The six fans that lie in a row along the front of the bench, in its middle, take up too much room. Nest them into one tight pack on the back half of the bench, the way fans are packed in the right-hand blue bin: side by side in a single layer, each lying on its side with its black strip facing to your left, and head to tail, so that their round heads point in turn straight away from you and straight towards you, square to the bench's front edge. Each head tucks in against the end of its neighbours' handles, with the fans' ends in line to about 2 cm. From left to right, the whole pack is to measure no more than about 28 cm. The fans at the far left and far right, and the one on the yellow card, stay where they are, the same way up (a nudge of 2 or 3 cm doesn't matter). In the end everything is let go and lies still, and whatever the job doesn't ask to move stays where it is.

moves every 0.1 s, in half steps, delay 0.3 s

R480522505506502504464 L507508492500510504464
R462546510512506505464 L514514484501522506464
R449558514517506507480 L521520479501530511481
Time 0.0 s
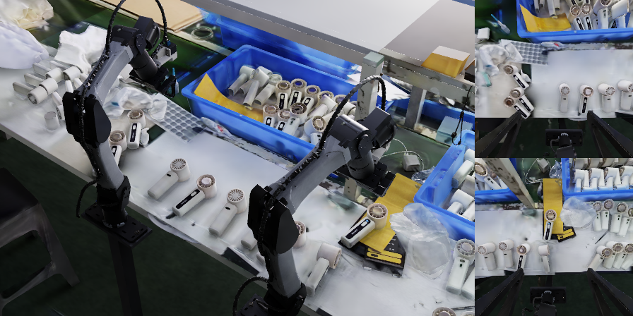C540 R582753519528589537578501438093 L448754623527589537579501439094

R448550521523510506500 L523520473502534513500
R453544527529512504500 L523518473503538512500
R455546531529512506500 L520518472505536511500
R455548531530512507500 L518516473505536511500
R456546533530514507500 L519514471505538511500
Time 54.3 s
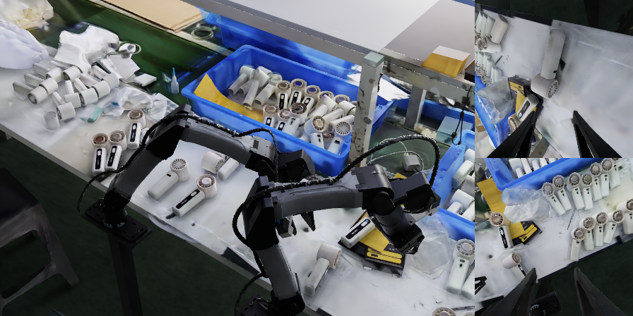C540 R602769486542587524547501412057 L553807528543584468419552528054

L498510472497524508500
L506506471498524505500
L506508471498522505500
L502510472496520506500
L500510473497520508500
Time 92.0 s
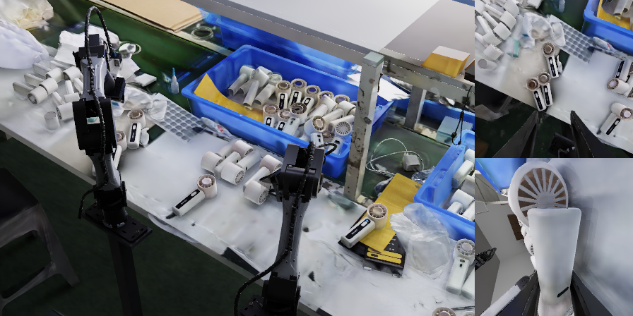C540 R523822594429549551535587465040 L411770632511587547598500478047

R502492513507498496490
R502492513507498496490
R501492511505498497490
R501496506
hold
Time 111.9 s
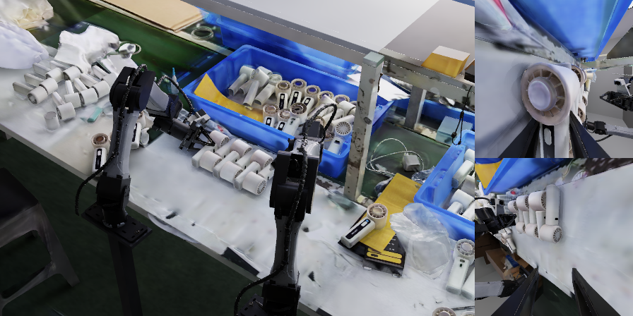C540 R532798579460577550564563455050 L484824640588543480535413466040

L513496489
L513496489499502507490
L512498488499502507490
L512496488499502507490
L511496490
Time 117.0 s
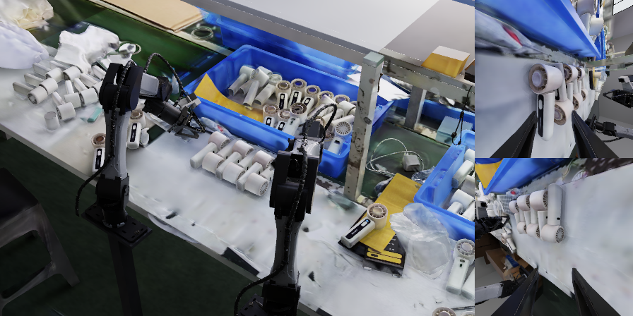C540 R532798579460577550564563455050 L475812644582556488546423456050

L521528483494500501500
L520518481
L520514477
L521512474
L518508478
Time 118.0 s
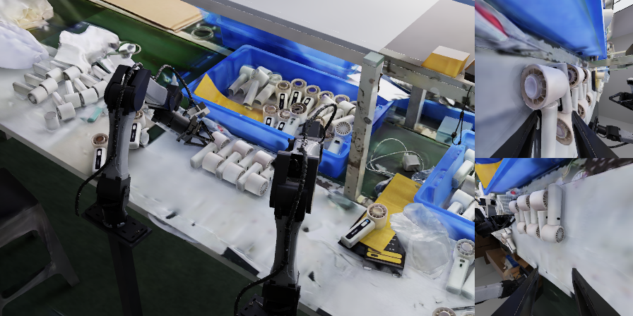C540 R532798579460577550564563455050 L482819640582556486546422457050

L506492486
L505492487
L505492487
L505492487
L504492489
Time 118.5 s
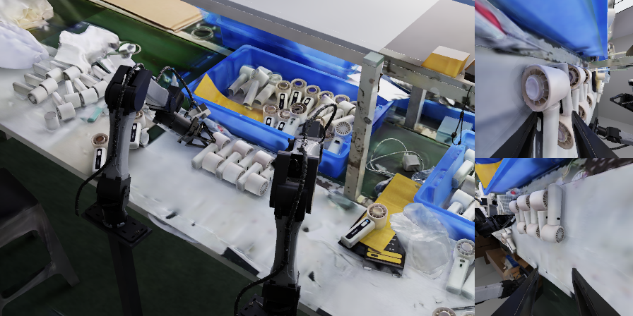C540 R532798579460577550564563455050 L483820640582556487546422458050

L502492495
L500494500
hold
hold
hold
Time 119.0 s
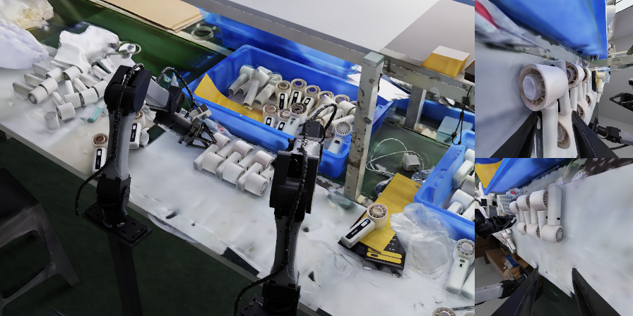C540 R532798579460577550564563455050 L483819638581557487547422458050

L479484512
L458470523
L440434518
L428406513
L428384484
L432372462
L454412460
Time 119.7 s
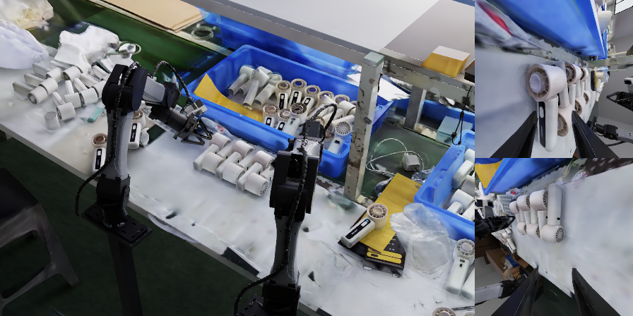C540 R532798579460577550564563455050 L476813641581557488548423458050

L474454470495504498500
L489492483493504499500
L495504494493502499500
L496504500
L497502504
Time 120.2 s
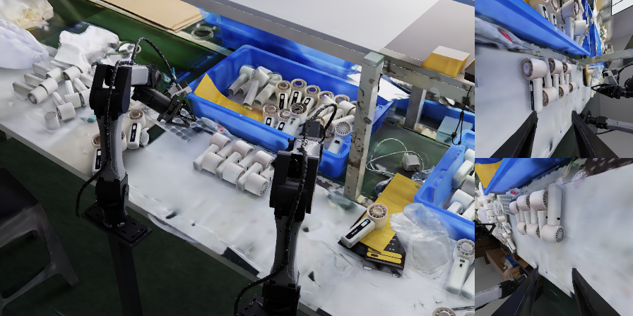C540 R532798579460577550564563455050 L468796637581557488547423456050

L500502504
L499504507
L498506505
L498506505
hold
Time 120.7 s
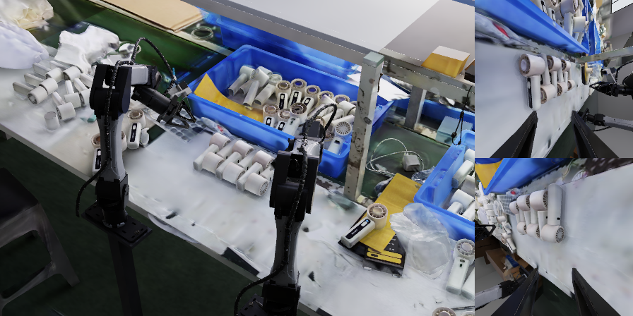C540 R532798579460577550564563455050 L468795636582556486546423456050

hold
hold
hold
hold
hold
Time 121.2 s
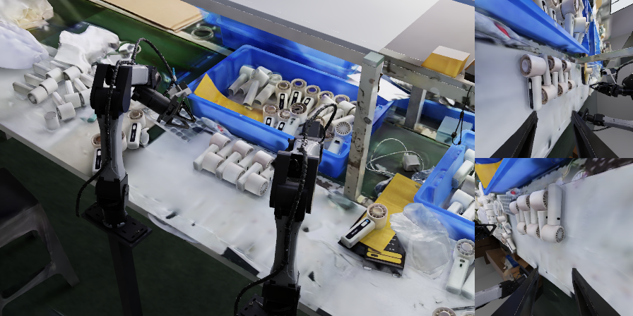C540 R532798579460577550564563455050 L468796637582556486546422457050

hold
hold
hold
hold
hold
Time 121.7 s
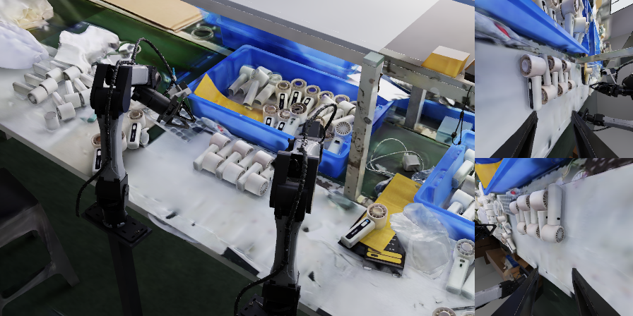C540 R532798579460577550564563455050 L468796637582556486546422457050

hold
hold
hold
hold
hold
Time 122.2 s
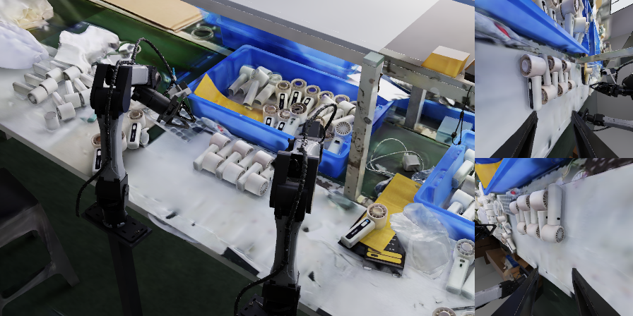C540 R532798579460577550564563455050 L468796637582556486546422457050

done
